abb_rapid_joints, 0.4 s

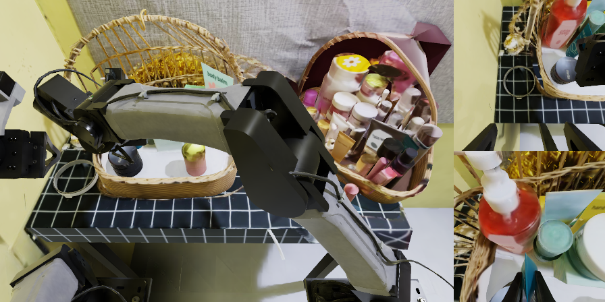R joints 66 133 117 -42 40 49, 324 218 116, 74 10 -67, 10 -99 -4, 14. L joints 40 46 54 -67 22 35, 183 328 196, 59 1 -80, 0 -100 -2, 73. Camera -90 0 551, 62 1 -78, 1 -100 0
T_ROB_R: MoveAbsJ [66.3,133.4,117.3,-42.3,39.9,49.4], vmax, fine, tool0;
T_ROB_R: g_MoveTo 13.9;
T_ROB_L: MoveAbsJ [40.3,45.9,53.5,-66.9,22.3,34.7], vmax, fine, tool0;
T_ROB_L: g_MoveTo 73.1;

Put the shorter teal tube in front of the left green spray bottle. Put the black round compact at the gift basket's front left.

T_ROB_R: MoveAbsJ [65.8,134.4,113.9,-40.9,39.9,49.5], vmax, fine, tool0;
T_ROB_R: g_MoveTo 0.0;
T_ROB_L: MoveAbsJ [43.2,45.8,54.4,-68.6,22.5,33.8], vmax, fine, tool0;
T_ROB_L: g_MoveTo 72.9;
